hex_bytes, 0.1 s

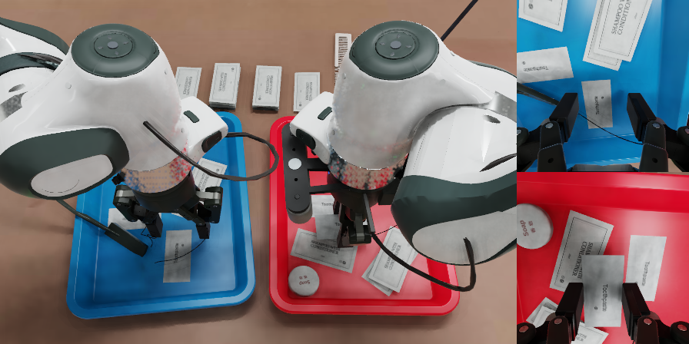R 118 659 303, 1 100 2, -4 -2 100, 38. L -122 661 296, 1 100 -1, 100 -1 -4, 56. Camera 702, -1 86 51, 100 1 0

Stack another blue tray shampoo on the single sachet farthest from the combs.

7888E07FF800800800A658E78187FE7FE7FB89852B
